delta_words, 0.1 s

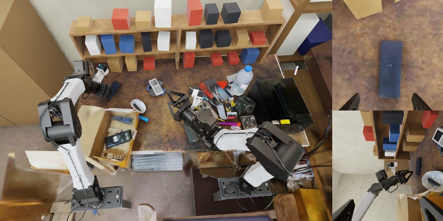R 9 697 428, -68 -2 73, 2 100 5, 95. L -329 850 581, 20 87 45, 91 1 -41, 75. Camera 914, -1 88 47, 100 1 0

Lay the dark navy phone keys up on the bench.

R left 10 up 36 away 9 tipaway 3 tipleft 9 L right 7 down 7 near 1 tipnear 1 cw 1 tipright 1 close 1
